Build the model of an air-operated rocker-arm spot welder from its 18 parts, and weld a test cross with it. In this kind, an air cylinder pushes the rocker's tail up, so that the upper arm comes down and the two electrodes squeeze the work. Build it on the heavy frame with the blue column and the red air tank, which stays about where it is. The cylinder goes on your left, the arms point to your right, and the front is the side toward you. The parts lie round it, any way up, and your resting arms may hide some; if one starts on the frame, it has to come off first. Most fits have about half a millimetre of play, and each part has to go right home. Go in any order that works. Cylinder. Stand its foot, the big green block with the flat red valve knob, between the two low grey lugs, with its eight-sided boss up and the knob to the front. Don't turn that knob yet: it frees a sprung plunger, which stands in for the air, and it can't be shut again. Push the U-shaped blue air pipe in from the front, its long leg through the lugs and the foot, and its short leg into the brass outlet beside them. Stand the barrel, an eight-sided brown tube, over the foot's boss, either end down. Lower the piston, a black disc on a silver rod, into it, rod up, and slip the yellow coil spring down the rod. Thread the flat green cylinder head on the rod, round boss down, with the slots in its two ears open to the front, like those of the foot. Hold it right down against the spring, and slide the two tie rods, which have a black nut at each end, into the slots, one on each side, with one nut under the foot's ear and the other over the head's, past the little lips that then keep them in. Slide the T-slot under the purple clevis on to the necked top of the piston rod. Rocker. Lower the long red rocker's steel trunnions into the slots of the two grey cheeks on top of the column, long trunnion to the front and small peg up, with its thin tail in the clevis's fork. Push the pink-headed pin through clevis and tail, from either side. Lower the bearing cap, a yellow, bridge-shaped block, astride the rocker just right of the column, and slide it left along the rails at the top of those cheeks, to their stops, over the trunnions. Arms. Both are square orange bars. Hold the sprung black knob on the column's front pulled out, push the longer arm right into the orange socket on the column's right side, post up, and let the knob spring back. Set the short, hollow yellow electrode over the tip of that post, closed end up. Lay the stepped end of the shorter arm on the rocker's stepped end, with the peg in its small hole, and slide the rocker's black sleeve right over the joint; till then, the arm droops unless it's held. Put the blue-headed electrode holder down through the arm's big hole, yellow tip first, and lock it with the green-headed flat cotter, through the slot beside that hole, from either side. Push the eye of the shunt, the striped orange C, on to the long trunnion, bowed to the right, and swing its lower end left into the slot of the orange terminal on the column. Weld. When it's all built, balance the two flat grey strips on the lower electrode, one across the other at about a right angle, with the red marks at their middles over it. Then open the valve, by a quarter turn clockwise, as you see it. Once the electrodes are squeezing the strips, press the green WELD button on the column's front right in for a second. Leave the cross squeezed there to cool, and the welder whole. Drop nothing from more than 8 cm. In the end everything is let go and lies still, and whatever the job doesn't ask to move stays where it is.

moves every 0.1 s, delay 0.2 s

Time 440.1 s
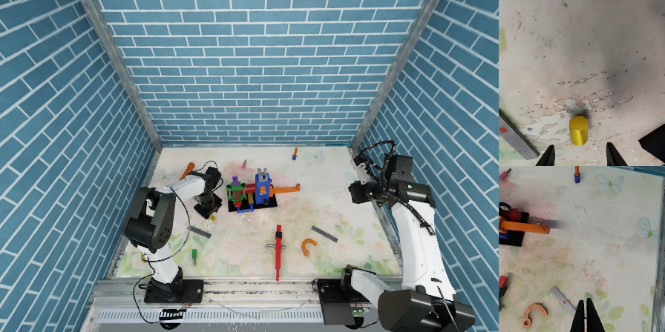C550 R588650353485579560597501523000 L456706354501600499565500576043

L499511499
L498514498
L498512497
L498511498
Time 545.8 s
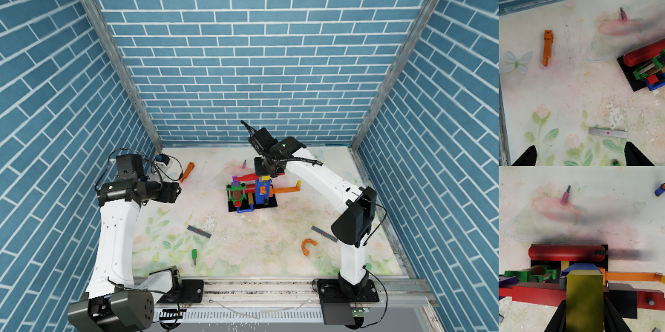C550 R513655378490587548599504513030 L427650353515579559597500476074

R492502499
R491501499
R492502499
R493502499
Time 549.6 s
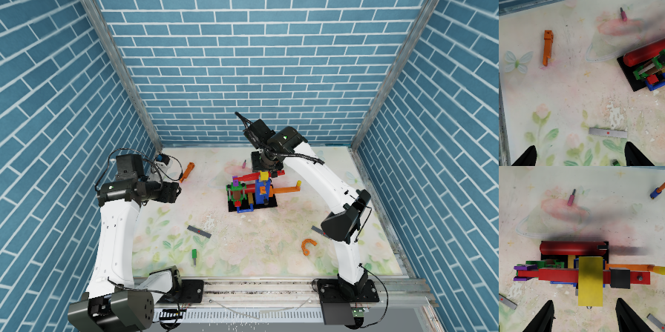C550 R511644374491588547599504513054 L427650353515579559597500476074

R502502499
R501502498
R501502499
hold
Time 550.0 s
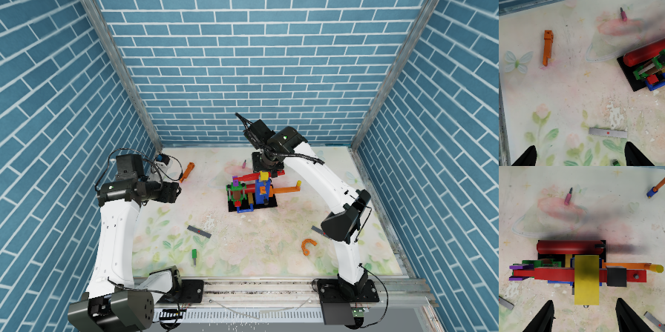C550 R512644374492588547599503512054 L427650353515579559597500476074

hold
R500497500
R500496500
R500497500
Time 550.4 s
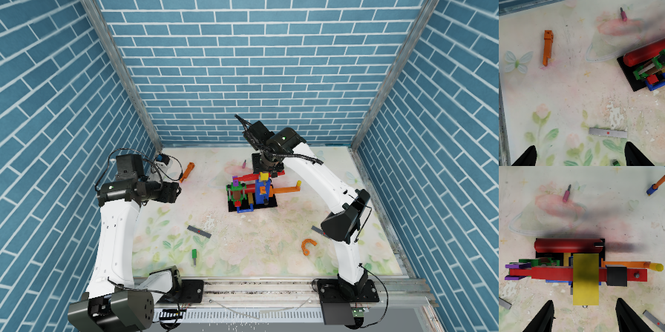C550 R512646373493589546599502512054 L427650353515579559597500476074

R500497500
R500497500
R499496500
R499496500
R499496500
R499496500
R499496500
R499496500
R499496500
R505494504501497502500 L499498514501497501465
R511492508501494503500 L497496528502494501465
R523492510500493503500 L499496541502493501481
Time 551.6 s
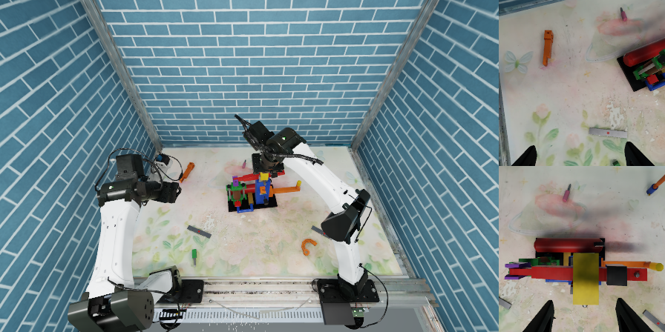C550 R512645373493589546599502512054 L427650353515579559597500476067

R532495511499494503500 L503497547502494501500
R535498511498494502500 L505497547502494501500
R533500508498493502500 L508500546502495502500
R532501506499492502500 L511502545502495502500
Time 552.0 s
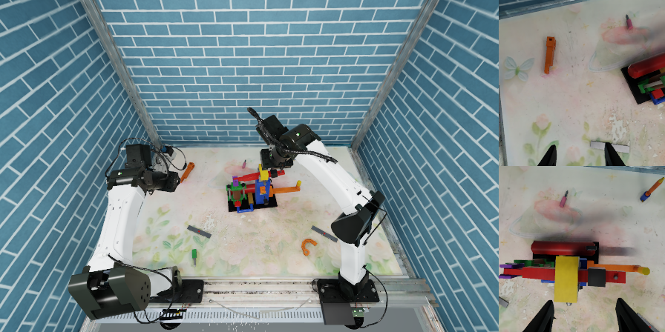C550 R521641376489588547599504515054 L428651364513580559598499479040

R532503504499492501500 L513503543502495501500
R533502502500493502500 L514504542502495501500
R532502501500493502500 L515506541502495501500
R532503500500493502500 L517506540502496501500
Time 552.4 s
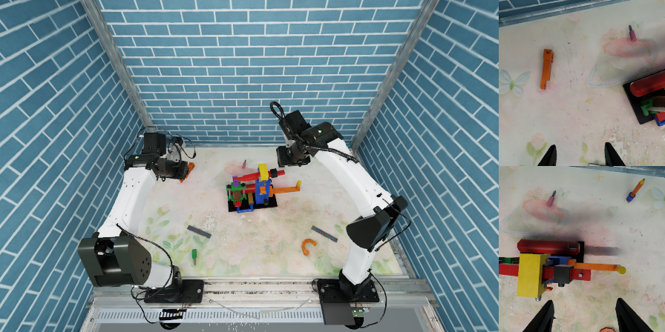C550 R534640377487588547598505517054 L433654378512581558598499481040

R532503499501492502500 L519509538502496501500
R532505497502492502500 L521510537503496501500
R531506496502492502500 L522511536503496501500
R530505494503492502500 L523511535503496501500
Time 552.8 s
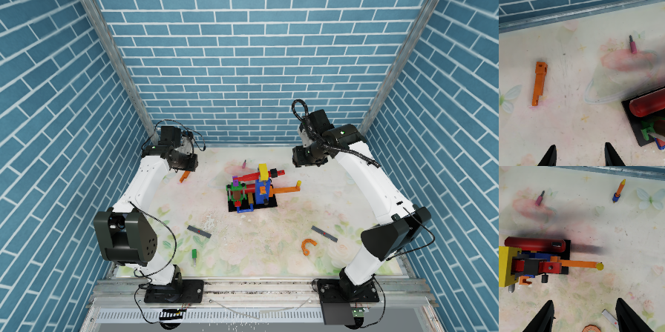C550 R548639376486587548598506518054 L440658390512581557598498482040

R529506494503492502500 L524512535503496501500
R528507493503491502500 L524512533503496501500
R528509491504491502500 L526514531503496501500
R527510489505491501500 L528516529503496501500
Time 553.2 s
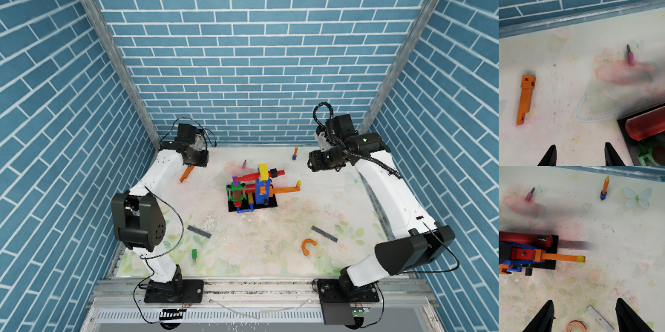C550 R562639371485585551598505520054 L449665401512581557598498483040

R525511487505491501500 L527516528503496501500
R524510487507491501500 L529518527503496501500
R524512486507491501500 L529518526503495501500
R522514486507491500500 L529518524503495501500
